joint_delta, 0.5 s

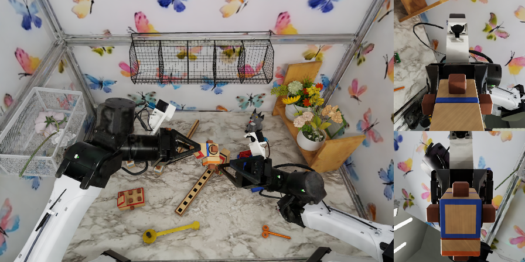R joints 34 69 33 73 -45 100, 184 -16 379, 4 91 41, 32 38 -87, 53. L joints -24 68 90 -51 52 -44, 203 69 423, 19 -93 -32, -33 -36 87, 31. Camera -120 62 867, 65 0 -76, -1 -100 0

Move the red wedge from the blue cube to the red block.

R572544575427567441501 L500500500500500500485
